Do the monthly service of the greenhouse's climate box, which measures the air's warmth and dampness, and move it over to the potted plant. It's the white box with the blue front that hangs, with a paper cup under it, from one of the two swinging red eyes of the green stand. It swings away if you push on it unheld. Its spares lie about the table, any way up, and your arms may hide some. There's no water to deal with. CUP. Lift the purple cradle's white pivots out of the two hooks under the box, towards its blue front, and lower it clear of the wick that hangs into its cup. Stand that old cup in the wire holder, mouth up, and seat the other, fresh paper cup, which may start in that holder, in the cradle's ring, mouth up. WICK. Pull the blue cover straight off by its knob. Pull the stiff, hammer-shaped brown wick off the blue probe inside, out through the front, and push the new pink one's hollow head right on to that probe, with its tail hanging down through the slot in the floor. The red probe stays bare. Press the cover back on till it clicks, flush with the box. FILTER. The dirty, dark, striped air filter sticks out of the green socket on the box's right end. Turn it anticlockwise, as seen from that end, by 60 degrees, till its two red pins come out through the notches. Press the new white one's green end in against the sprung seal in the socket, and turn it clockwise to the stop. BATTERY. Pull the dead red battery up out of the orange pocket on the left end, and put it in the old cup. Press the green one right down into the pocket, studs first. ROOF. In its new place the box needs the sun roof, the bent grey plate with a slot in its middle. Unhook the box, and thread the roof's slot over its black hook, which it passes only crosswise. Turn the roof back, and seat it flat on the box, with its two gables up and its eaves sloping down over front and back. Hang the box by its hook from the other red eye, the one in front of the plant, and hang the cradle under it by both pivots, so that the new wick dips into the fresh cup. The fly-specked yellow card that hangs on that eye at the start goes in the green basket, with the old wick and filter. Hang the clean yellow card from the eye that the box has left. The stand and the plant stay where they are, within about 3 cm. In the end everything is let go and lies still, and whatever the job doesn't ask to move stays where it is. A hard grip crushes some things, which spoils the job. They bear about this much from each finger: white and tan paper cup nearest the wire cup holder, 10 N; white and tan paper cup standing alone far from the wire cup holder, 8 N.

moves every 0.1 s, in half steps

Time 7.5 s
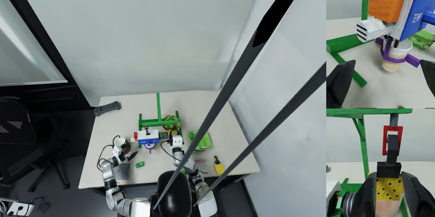C552 R512692358489497599599497511029e543723299 L450718344572514568569477431083e439720271

R501504486
R502506485
R502506487
R502504487
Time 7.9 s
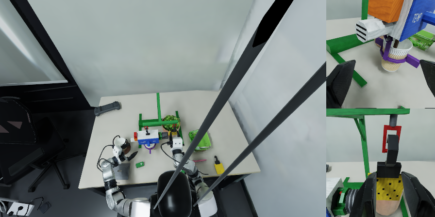C552 R513692355489496599599497511029e543723299 L450718344572514568569477431083e439720271

R502504487
R502506487
R503506494
R503506497
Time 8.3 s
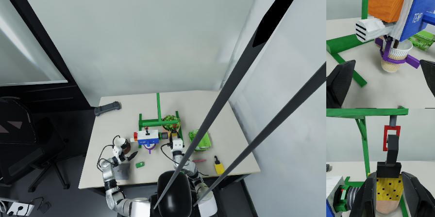C552 R513692354488496599599497512029e542724298 L450718344572514568569477431083e439720271

R501506499
R501504499
R501504501
R501506501
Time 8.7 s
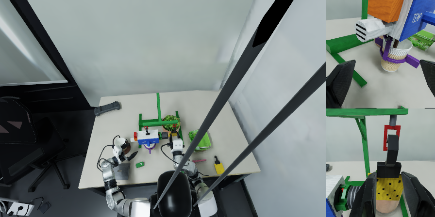C552 R513692353488497599599497512029e542724298 L450718344572514568569477431083e439720271

R501504501
hold
hold
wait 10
R525516507490500495490
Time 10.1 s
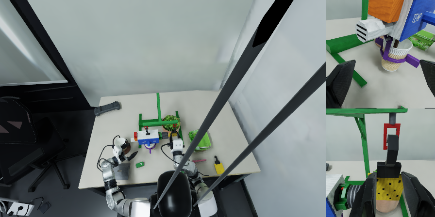C552 R513693354489498599599497511029e543724298 L450718344572514568569477431083e439720271

R550530514482498492490
R564540515476498489490
R564542520475496487490
R558546526471494486490
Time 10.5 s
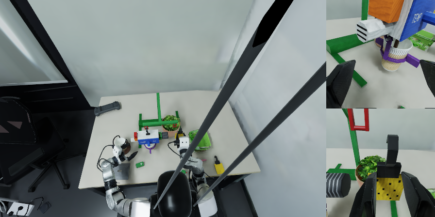C552 R524700357488512599599493513029e549724298 L450718344572514568569477431083e439720271

R545542526475496487490
R544542528474496489490e556474509
R549540531471494489490e566464510
R544534528474496492490
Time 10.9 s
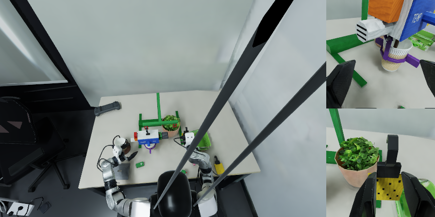C552 R533708362489530595598487516029e558719299 L450718344572514568569477431083e439720271

R538532525472494496490
R551532527471496491490
R554526524475498490490e552452504
R556530520474496492490e555448499
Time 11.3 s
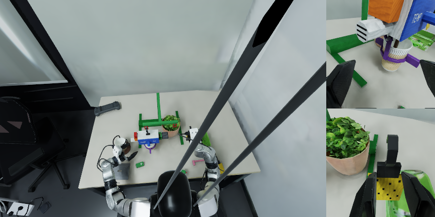C552 R542714366489546588597485520029e565713300 L450718344572514568569477431083e439720271

R557534518471494491490
R546526515475496493490
R556528511474498492490
R562534506469500490490
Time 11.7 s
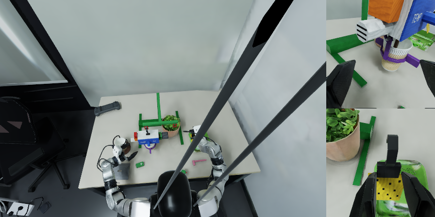C552 R550721368488561578595485526029e572705300 L450718344572514568569477431083e439720271

R561526504475502490490
R555534501474502492490e518454500
R561540499472504490490e516454499
R555532501478506490490
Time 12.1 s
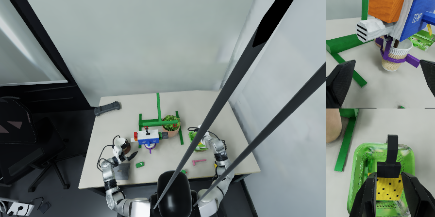C552 R560728368493574566595484528029e575698300 L450718344572514568569477431083e439720271

R530546500488504495490
R515546502
R510542505
R504520507
